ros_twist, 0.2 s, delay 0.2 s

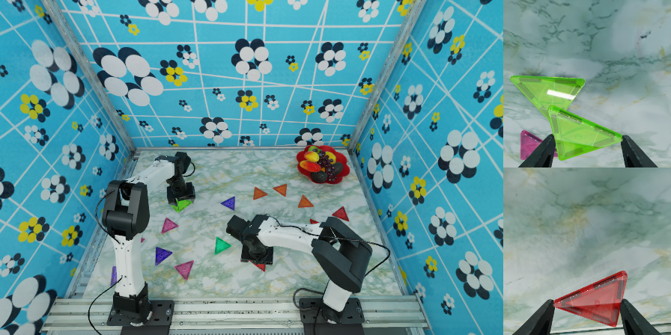R 155 -71 45, -2 -1 -100, -12 -99 2, 62. L 399 233 42, -4 1 -100, 25 -97 -2, 62. Camera -116 -49 898, 64 -1 -77, -1 -100 0

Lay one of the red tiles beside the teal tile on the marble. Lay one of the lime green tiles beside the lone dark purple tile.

right_twist: {linear: {x: 0.007, y: 0.076, z: -0.002}, angular: {x: 0.01, y: 0.03, z: 0.07}}
right_gripper: {position: 0.050}
left_twist: {linear: {x: -0.023, y: -0.128, z: -0.001}, angular: {x: 0.00, y: 0.00, z: -0.13}}
left_gripper: {position: 0.050}
